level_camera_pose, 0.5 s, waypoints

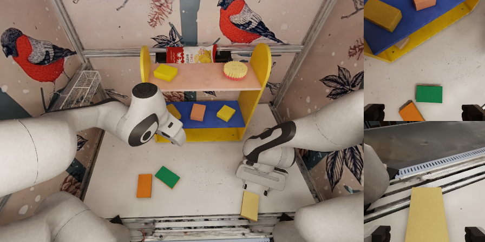R 319 809 274, -20 77 -60, -94 2 34, 78. L -78 590 415, 9 98 15, 83 0 -55, 78. Camera 894, -1 77 64, 100 1 0
R580702319480577440406502534078 L480647354509598515583500445078

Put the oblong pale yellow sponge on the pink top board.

R577718311478577440406500534078
